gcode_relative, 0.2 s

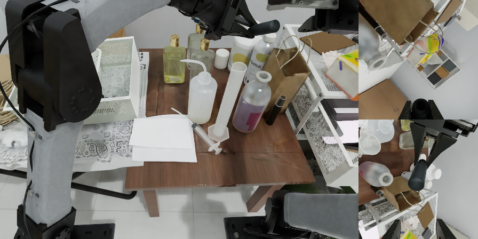R 273 -245 364, 68 11 -72, 73 -4 68, 42. L 358 -191 288, -7 -91 -42, 64 -36 68, 21. Camera -98 -1 554, 62 -5 -78, -5 -100 2

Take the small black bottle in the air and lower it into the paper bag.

T1 G91 G1 X-0.5 Y0.1 Z-0.1 A0.0 B0.0 C0.0 S42.1
T2 G91 G1 X-1.0 Y-7.5 Z-1.8 A-1.0 B1.8 C-0.5 S9.6
